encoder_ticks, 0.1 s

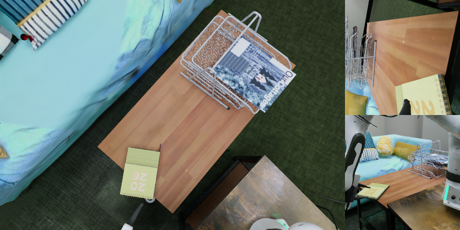R joints 44 56 14 -94 -56 93 -61, 406 299 81, 28 -82 -49, -13 48 -87, 57. Camera 456 31 1168, 12 -10 -99, -70 -71 -1
2545,2690,2207,980,1412,3105,1350,57

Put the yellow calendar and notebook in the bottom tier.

2715,2971,2104,1239,1293,2933,1275,58
